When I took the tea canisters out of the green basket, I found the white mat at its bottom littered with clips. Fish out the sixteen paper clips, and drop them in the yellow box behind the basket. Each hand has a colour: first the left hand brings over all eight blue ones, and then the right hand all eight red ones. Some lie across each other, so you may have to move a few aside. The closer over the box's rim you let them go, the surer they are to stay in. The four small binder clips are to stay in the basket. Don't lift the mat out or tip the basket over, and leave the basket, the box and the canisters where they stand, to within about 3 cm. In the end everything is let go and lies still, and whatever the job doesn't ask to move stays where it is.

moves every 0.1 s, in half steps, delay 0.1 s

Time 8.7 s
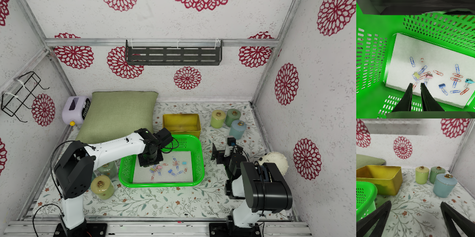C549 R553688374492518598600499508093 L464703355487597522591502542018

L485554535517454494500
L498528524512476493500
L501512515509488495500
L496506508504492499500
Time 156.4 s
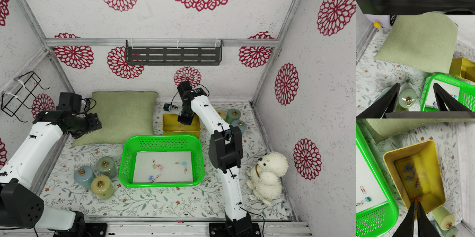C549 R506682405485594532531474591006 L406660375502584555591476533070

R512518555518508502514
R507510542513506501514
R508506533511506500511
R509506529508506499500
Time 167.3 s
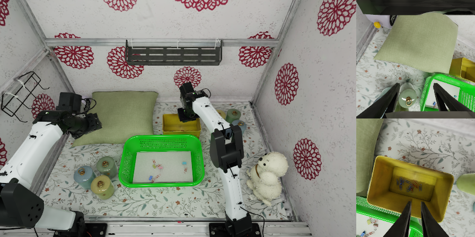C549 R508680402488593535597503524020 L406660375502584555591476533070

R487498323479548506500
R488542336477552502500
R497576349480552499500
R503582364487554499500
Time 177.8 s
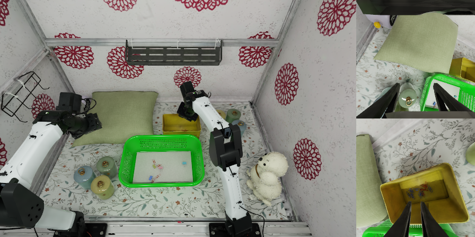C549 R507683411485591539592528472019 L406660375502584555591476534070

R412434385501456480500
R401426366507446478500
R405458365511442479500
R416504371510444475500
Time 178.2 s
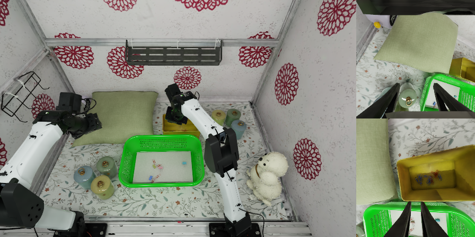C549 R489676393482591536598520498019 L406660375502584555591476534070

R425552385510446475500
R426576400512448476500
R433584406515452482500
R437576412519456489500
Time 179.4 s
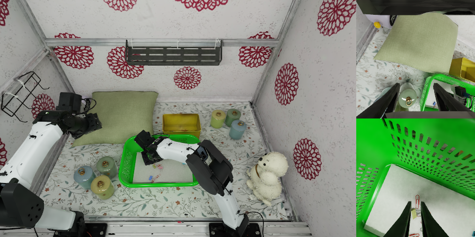C549 R467707364481591537591503541019 L406660375502584555591476534070

R512516493
R514518493
R512514493
R509510495
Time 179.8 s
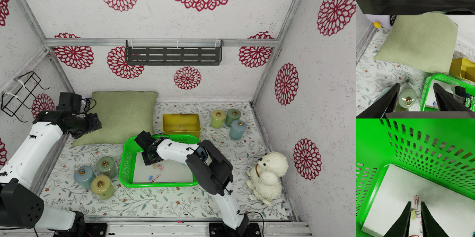C549 R468709364482591537591501541019 L406660375502584555591476534070

R503504497
R501502497
hold
hold
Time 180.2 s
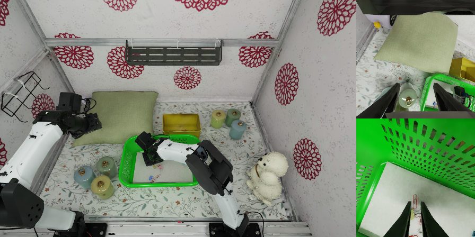C549 R468709364483591537591501540019 L406660375502584555591476534070

R497502493498498501500
R494502485
R496516484497496497500
R500528487494498496500
R504534492493498494500
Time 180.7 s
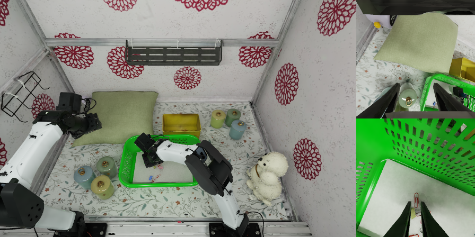C549 R468711362484592535591500541019 L406660375502584555591476534070

R506538493493500492500
R506534493493500494500
R508538493493500492500
R508538493493500492500
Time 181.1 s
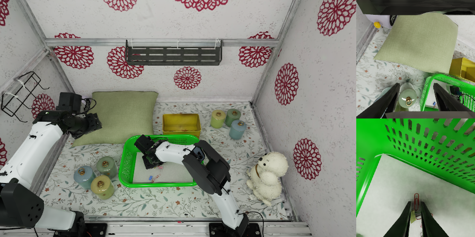C549 R468713362485593534591499541019 L406660375502584555591476534070

R508538493493500492500
R510540492493498492481
R511542489491498493481
R515540490490500491494
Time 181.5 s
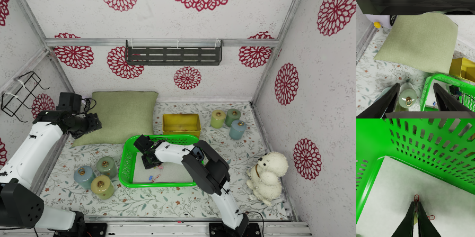C549 R467713362484592535591500542006 L406660375502584555591476534070

R516540486490500491495
R516542486489498489495
R516542486490498491495
R519540487490500491495
R519542487490500491495
R519542487489500489495
R518540485490498491495
R511514489494498496495
R506488493498498501495
R506464493
R507438495
R514390508
R517340522499500503495
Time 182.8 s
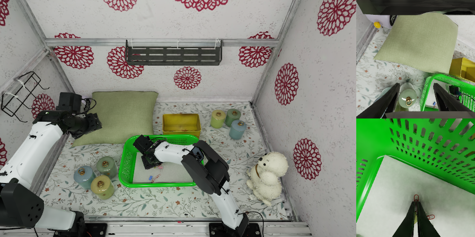C549 R468712361488594533591497541006 L406660375502584555591476534070

R532312556501514515496
R553304578500530522496
R584336593495548526496
R601368594489562528496
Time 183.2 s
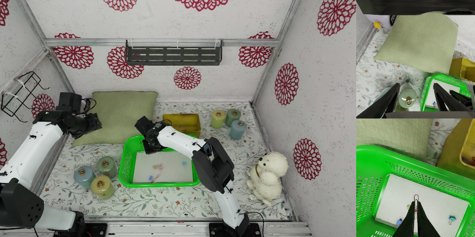C549 R476686378486592537597505524006 L406660375502584555591476534070

R609404592486568531496
R608430594485572533496
R605472597483572534496
R602496603485570533496
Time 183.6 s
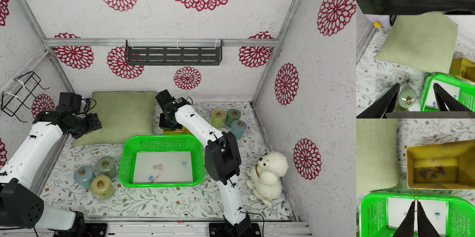C549 R492677395487591539598518490006 L406660375502584555591476534070

R587522589488560532496
R571532580494552530496
R540522556499536526496
R519508544504524522496
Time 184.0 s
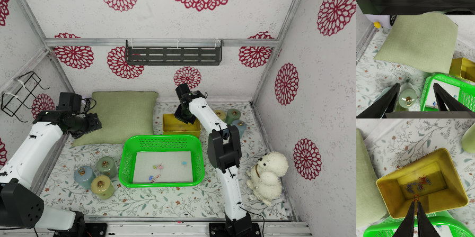C549 R509686408490593535587525458006 L406660375502584555591476534070

R497488527508512516515
R489476517509504514515
R491474510508502510512
R492476507505500509500
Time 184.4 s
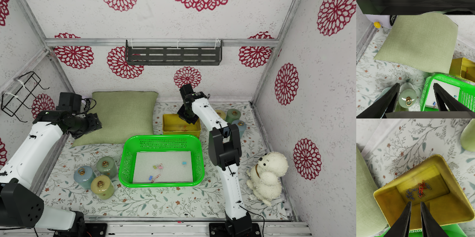C549 R509688411488592536584529454019 L406660375502584555591476534070

R493476505505498507500
R493476505505498507500
R493476505507498506500
R495476504506498504500
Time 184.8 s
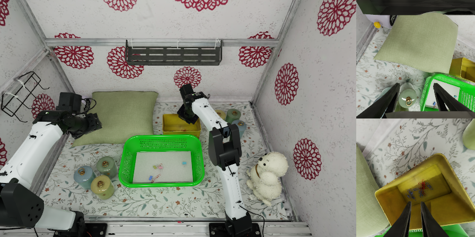C549 R508688411486592536583531454019 L406660375502584555591476534070

R497478503505500502500
R499480503
R501480502
R501480502
R501482502
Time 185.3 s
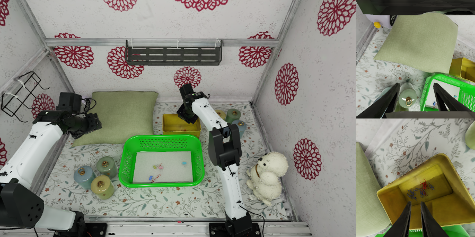C549 R508687411485592537583532454019 L406660375502584555591476534070

R500484500
R500486500
R501490497
R502494499
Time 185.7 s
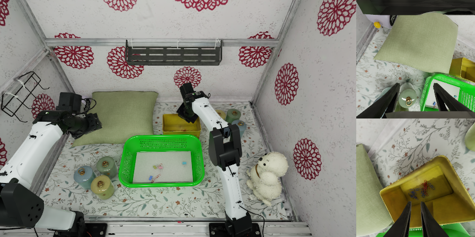C549 R508685411485591538583533455019 L406660375502584555591476534070

R503500497
R501504497
R501506497
R502506499
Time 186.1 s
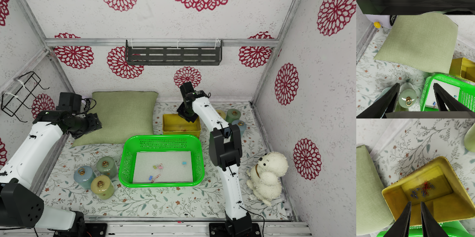C549 R508685411485591538583533455019 L406660375502584555591476534070

R502506499
R502506499
R502504499
R502504499
R502504499
R502504499
R502504499
R502504499
R500504500
R500504500
R495492491498500501500
R490480480496500501500
R473458446488502507500
R455434414481502511500
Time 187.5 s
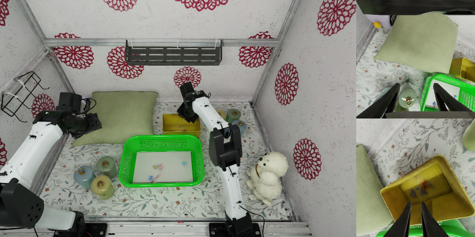C549 R508685409486592536582531453019 L406660375502584555591476534070

R430430381474504516500
R416440361468506518500
R413486353461508517500
R416534354456512512500
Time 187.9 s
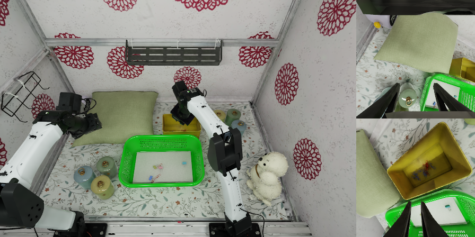C549 R496674392480594528580532449019 L406660375502584555591476534070

R423576358452514507500
R426588365450516504500
R431580368456518503500
R435566371461518504500
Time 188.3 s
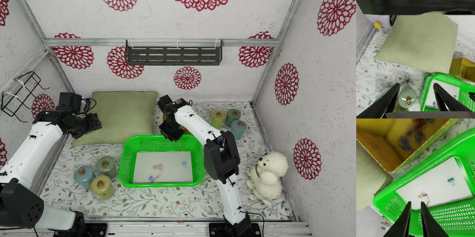C549 R485687370481598505577518439019 L406660375502584555591476534070

R445566369464520501500
R449566370468520499500
R453578392477516500500
R456588412484514502500
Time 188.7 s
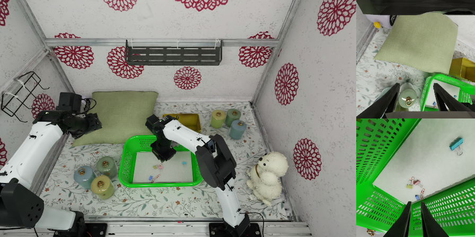C549 R478699349485598490574504433019 L406660375502584555591476534070

R465570451491510505500
R471550481496508506500
R478526498498506507500
R487520499497504503500
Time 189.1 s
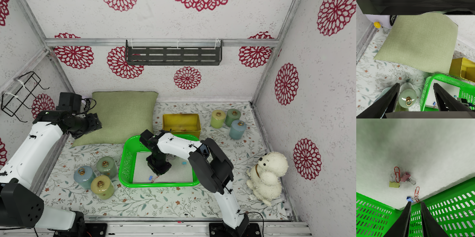C549 R473707343483598490572505430019 L406660375502584555591476534070

R497520493494502500500
R503518490493502498500
R504520488490502497500
R506518487490502497500
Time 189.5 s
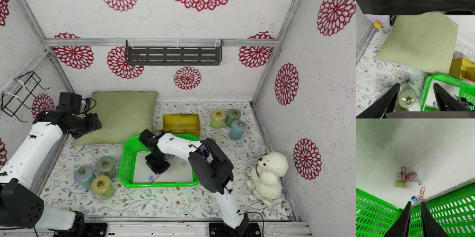C549 R472707344481598491571507430019 L406660375502584555591476534070

R504516488492500496500
R505516490492500496500
R505514492494500496500
R506510493
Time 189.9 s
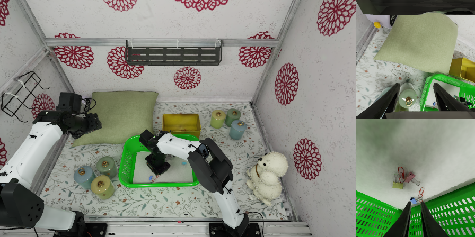C549 R472709343482598489571505429019 L406660375502584555591476534070

R505504496
R503500497
hold
hold
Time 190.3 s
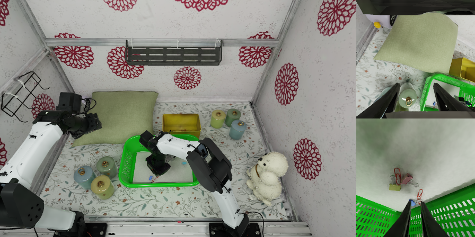C549 R473709342482598488571504429019 L406660375502584555591476534070

hold
hold
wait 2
R504512499497498497500
R511524494496498495500
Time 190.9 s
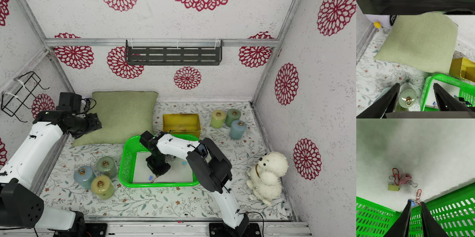C549 R473710342483598487571503429019 L406660375502584555591476534070

R512534493493498492500
R512538491493498492500
R510536492493498492500
R510536492493498492500
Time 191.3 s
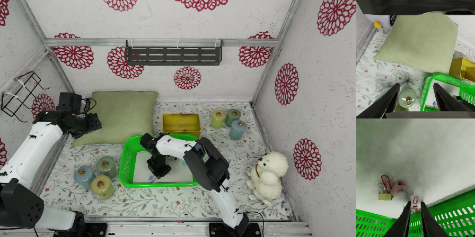C549 R474713341486598484570499429019 L406660375502584555591476534070

R510536492493498492500
R510538492493498492500
R512538491495498493481
R512540493495498493481
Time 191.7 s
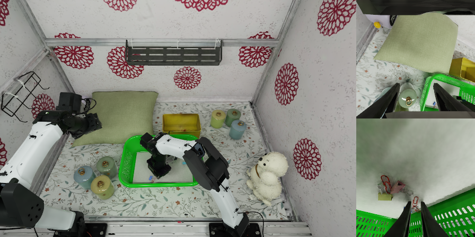C549 R473713342485598484570499429008 L406660375502584555591476534070

R519540487492498490493
R519540487492498490495
R519540487492498490495
R519540487492498490496
R519540487494498489495
R519540487494498489495
R519540487494498489495
R519540487494498489495
R512512491499496496495
R506486498504496500495
R512484498
R518482496
R530470495
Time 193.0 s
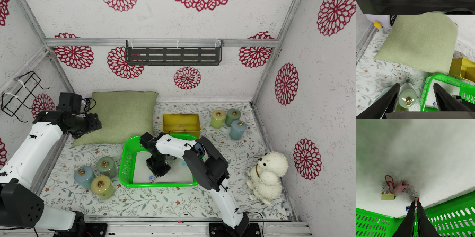C549 R474713342485598484570499429006 L406660375502584555591476534070

R537460497
R532430505
R522402518506498504495
R513376523508498505495
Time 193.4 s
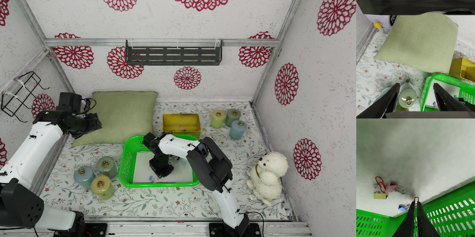C549 R478709340487597482570496429006 L406660375502584555591476534070

R507362523508496505495
R511380513506496504495
R518406502504496500495
R521442494
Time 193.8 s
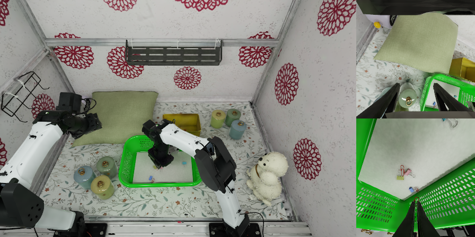C549 R477694344484598484570500429006 L406660375502584555591476534070

R517460494
R509466501505496502495
R504466505508496505495
R501466508508496505495
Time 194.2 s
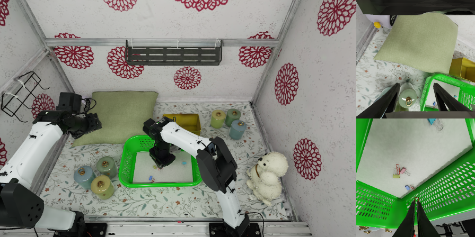C549 R479693343487597481571496429006 L406660375502584555591476534070

R500466511509498507495
R500470511508498505495
R501478508508498504495
R501490504
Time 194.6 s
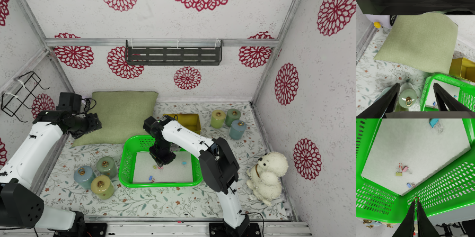C549 R479688344484598485572501430006 L406660375502584555591476534070

hold
R500506500
R499504498
R499504498
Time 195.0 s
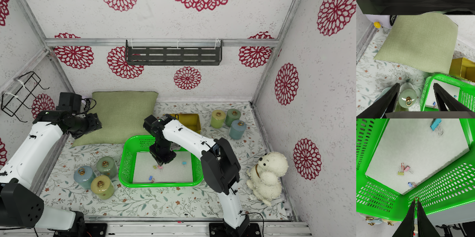C549 R479688344485598486572501430006 L406660375502584555591476534070

R499504498
R499504498
R499504498
R499504498
R500504500
R500504500
R500504500
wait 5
R502500512501500502495
R505498524503498503495
R512488560513496506495
R517480592521492509495
R528468626531488510495
R537466644535486508495
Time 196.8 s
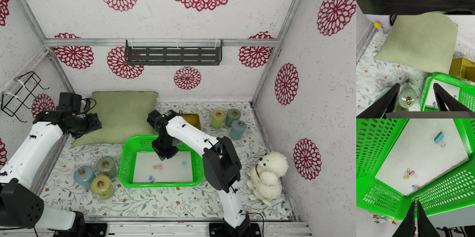C549 R483685355481598493572509431006 L406660375502584555591476534070

R550464650540482504495
R556464650541482502495
R565468644542480497495
R567470646543480495495
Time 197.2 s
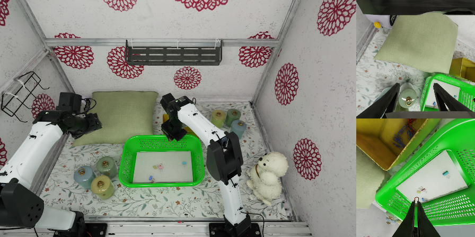C549 R492679377479597510574523437006 L406660375502584555591476534070

R566488648543480490495
R562504654544482488495
R551530643540484487495
R541544632538484488495
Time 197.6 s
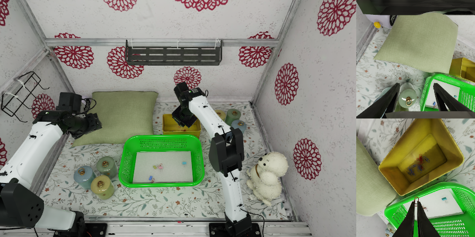C549 R504679397483595526579529446006 L406660375502584555591476534070

R525540602531488491495
R512530579528490494495
R503518552520492497518
R499512537515494499518
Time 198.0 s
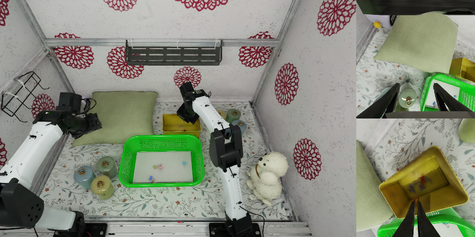C549 R508684408485593535582531453015 L406660375502584555591476534070

R499506530511496500514
R500508523508498499500
R501508521506500500500
R501510521
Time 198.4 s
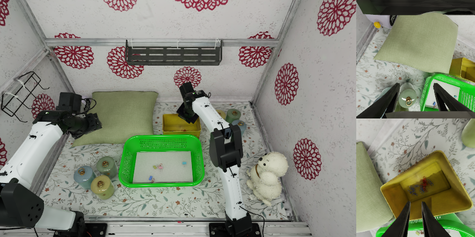C549 R508684409485592537583532454023 L406660375502584555591476534070

R502510516
R502508512
R500504506
hold
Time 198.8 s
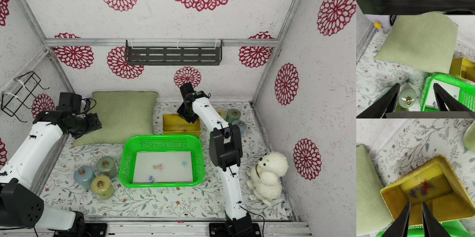C549 R508685411485591538583533455023 L406660375502584555591476534070

hold
hold
hold
hold
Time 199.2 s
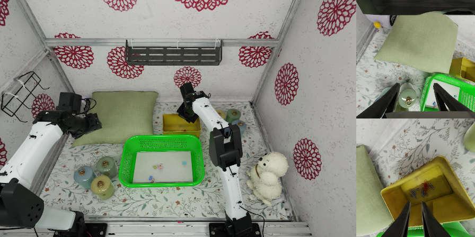C549 R508685411485591539583533455023 L406660375502584555591476534070

hold
hold
hold
hold
